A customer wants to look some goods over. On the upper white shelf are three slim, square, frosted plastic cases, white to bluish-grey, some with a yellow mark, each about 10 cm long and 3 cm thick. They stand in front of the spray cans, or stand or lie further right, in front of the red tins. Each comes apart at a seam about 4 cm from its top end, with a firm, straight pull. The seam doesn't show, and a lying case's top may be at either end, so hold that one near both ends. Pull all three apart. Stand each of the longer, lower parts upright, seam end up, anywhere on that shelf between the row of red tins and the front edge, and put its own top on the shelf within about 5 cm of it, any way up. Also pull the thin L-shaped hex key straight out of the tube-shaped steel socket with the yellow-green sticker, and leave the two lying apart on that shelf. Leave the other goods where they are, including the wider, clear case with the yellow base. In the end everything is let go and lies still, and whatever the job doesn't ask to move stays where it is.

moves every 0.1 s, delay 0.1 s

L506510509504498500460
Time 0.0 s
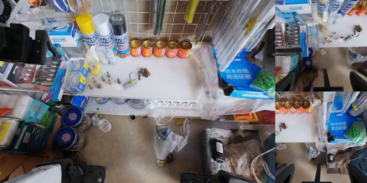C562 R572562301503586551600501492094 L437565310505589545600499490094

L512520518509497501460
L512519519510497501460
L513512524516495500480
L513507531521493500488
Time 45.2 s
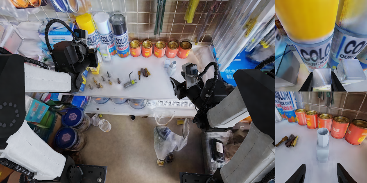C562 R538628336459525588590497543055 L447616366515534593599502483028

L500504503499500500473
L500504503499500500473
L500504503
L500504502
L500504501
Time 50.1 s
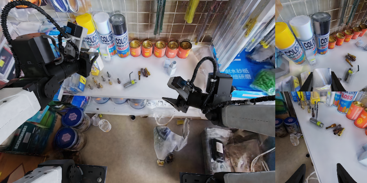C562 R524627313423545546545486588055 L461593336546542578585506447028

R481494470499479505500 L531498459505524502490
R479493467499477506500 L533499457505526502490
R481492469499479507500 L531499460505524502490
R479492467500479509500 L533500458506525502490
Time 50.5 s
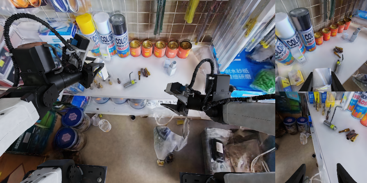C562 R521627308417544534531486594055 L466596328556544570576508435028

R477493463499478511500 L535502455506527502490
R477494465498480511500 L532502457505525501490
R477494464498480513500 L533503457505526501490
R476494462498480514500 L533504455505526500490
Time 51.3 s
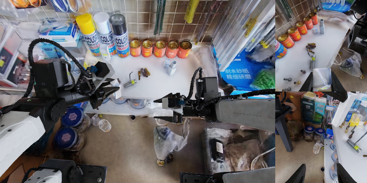C562 R511624294405530509503481598055 L480604310576547545546512412028

R485499479494493509500 L528505455505524497490
R488499486494495507500 L526504457505523497490
R489499488494496505500 L525503460504522496490
R491500489494497505500 L520500466504519496490
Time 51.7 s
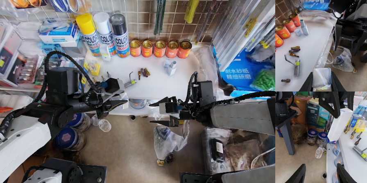C562 R507624291403525505499479598055 L488609299583548529526513404028

R494501488493497504500 L517499470503516496490
R496502488492497504500 L515499472503515496490
R496502488493497503500 L514500473502514496490
R496502488493497503500 L512500475502513496490
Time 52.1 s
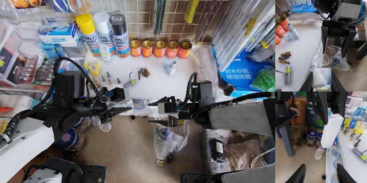C562 R506624292403524505500479598055 L492610295585547522517515403028

R496502488493496503500 L511499477501512495490
R496502487492496503500 L511499478501511495490
R496503487492496503500 L511499478501511495490
R496502487492496503500 L511498479501511495490
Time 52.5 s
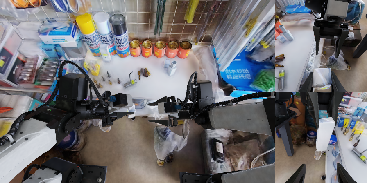C562 R506623292403524506500478598055 L493612292586548518512515402028

R496502487492496503500 L510496482502510495490
R496502487492496503500 L508494485503509495490
R496502487492496503500 L507493487503508495490
R496502487492496503500 L507493488503507495490
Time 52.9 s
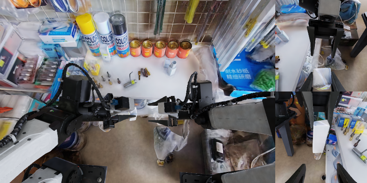C562 R506624292403524505500479598055 L494613290586548515509514401028

R496502487492496503500 L507493488502507495490
R496502487492496503500 L506493488502507495490
R497502488493497502500 L506493489502506495490
R498501491495498502500 L506492489502506495490
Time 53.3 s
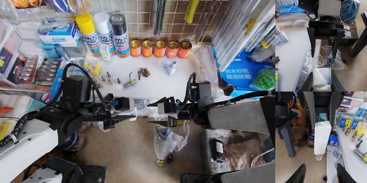C562 R506624290403523503498480598055 L494613290586548514508514401028

R500501494496499501500 L506492489502506495490
R500502495496500501500 L506492489502506495490
R500502496497500500500 L506492489502506495490
R500502496 L506492489502506495490
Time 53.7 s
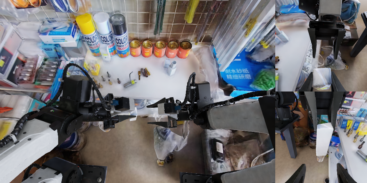C562 R505623290402522502498483598055 L495613290587548514508514401028

R500502496 L505493490502505495490
R500502496 L503493493503504496490
R500502496 L502493497503503497490
R500502496 L502494499503502498490
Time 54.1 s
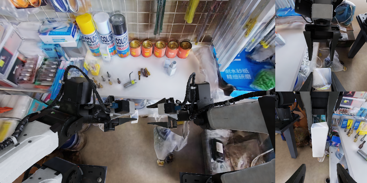C562 R505624289402522502498483599055 L496613287588546511505514401028

R500502496 L501495499503501498490
R500501497 L501495500503501498490
L501495500
L501495500
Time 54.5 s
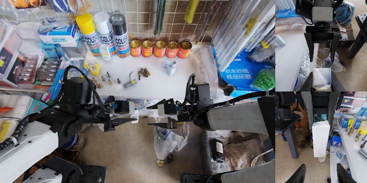C562 R505624289402522501498484599055 L496612287589545511504514401028

L500496500
L500496500
L500497500
L500497500
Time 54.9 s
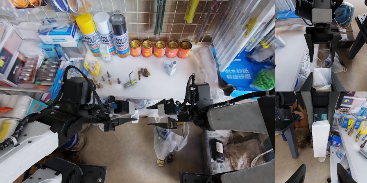C562 R505624289402522501498484599055 L496612287589544510504515401028

L500497500
R497502501 L500497500
R495505502499501500500 L500497500
R491506502 L500498500
R489507504499503500500
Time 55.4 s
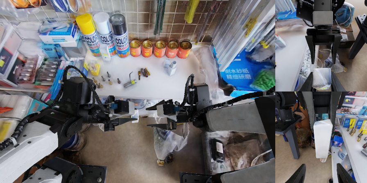C562 R504625287402521499497489599055 L496611287589544511504516401028

R487503506500503501500
R486501508501504501500
R483499511503505501500
R480499513504505501500
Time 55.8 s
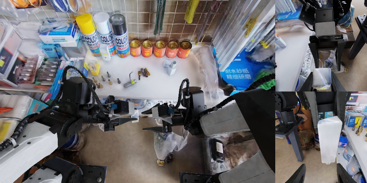C562 R499627285402520497496494600055 L496611287589544511504516401028

R480499514505505501500
R482498516506506501500
R488496516507506501500
R493495514507505501500
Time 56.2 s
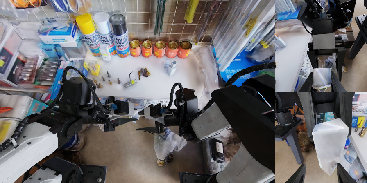C562 R494628285402520497496495600055 L496612287589544510504516401028

R498495513506505500460
R499497512506505500460
R499497509505503500464 L499500503
R499497507504502501473 L499499504
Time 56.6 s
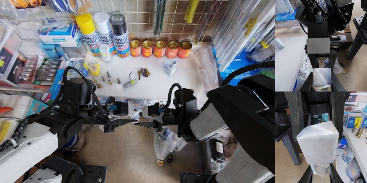C562 R493628287402520500499493600029 L496611286590543509503515401028

R499497507504502501473 L499499504
R499497507504502501473 L500499504
R502505507501504498490 L502492505503500499490
R504512508499506496490 L504484506504501496490
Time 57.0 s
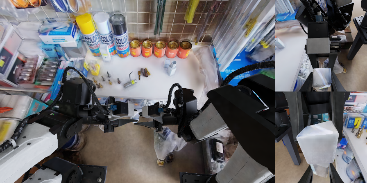C562 R493628287402520500499493600028 L496611286590543509503515401028

R508521508495509493490 L506475507506503493490
R510528508492511490490 L508468507508504490490
R511529506491511490490 L509466507509505490490
R512533505489512488490 L510461506510506488490
